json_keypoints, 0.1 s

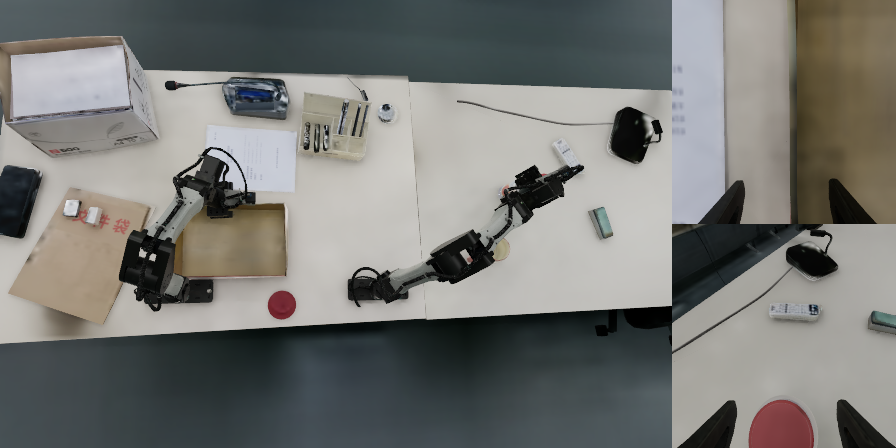R 326 -788 204, 50 -71 -50, -82 -57 -1, 72. L 267 161 46, 0 -33 -94, -100 -1 0, 61. Camera 9 8 1331, 15 -14 -98, -1 -99 14
{"right": {"points": [266.0, -703.5, 263.9, 363.8, -762.0, 204.4, 288.3, -814.7, 203.4]}, "left": {"points": [266.3, 200.4, 158.9, 226.6, 160.0, 45.7, 307.2, 161.2, 45.7]}}

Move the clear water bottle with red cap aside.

{"right": {"points": [266.2, -703.2, 263.9, 364.1, -761.4, 204.4, 288.8, -814.3, 203.3]}, "left": {"points": [266.3, 200.4, 158.9, 227.1, 160.1, 45.7, 306.7, 161.2, 45.7]}}
